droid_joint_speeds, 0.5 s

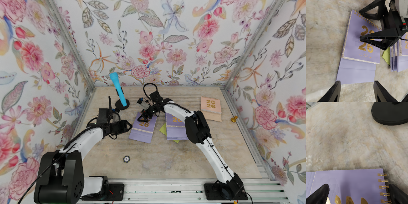R joints 35 155 131 -33 -40 -21, 445 142 28, -2 77 -63, 92 -23 -31, 90. L joints -1 81 43 -21 31 -17, 317 212 93, 43 -52 -74, -2 -82 57, 50. Camera -61 60 798, 64 0 -77, 0 -100 0

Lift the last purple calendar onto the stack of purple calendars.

[0.05, 0.02, -0.02, -0.08, -0.05, -0.13, 0.03, 0.00, 0.07, 0.04, 0.06, 0.00, 0.00, 0.47]
